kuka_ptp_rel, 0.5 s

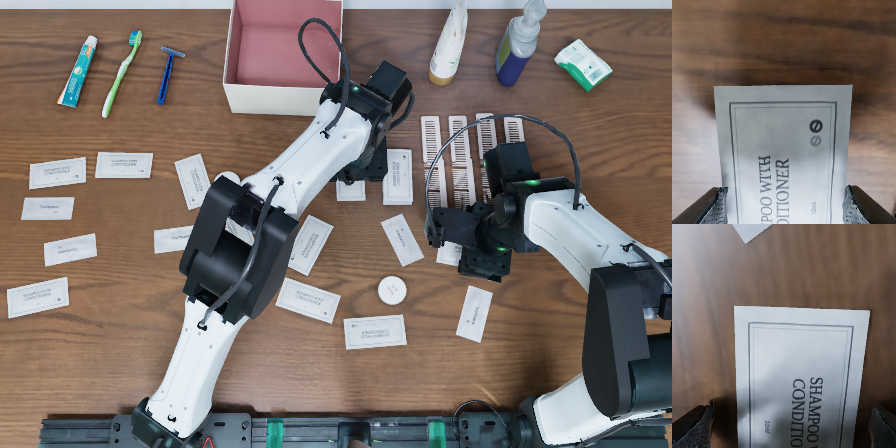R joints 8 100 53 -41 -10 -72, 280 -186 14, 2 17 -99, 98 -19 -2, 63. L joints -34 135 113 -62 -5 -34, 413 3 39, 13 3 -99, 3 -100 -3, 46. Camera 30 35 891, 32 -1 -95, 0 -100 1

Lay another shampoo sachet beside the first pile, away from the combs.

R: GRIP(63.6)
L: PTP_REL {A1 0.16, A2 1.31, A3 -2.43, A4 3.55, A5 0.51, A6 -0.04}
L: GRIP(40.8)
